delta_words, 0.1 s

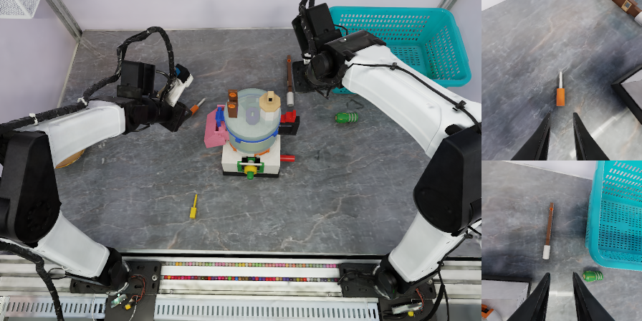R 153 559 442, 8 85 53, 99 -13 6, 32. L -176 641 411, 36 79 49, 81 0 -59, 32. Camera 693, -3 92 38, 100 3 0

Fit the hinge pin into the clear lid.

R left 14 down 24 away 8 tipnear 6 cw 3 tipleft 4 open 1 L tipaway 0 close 1
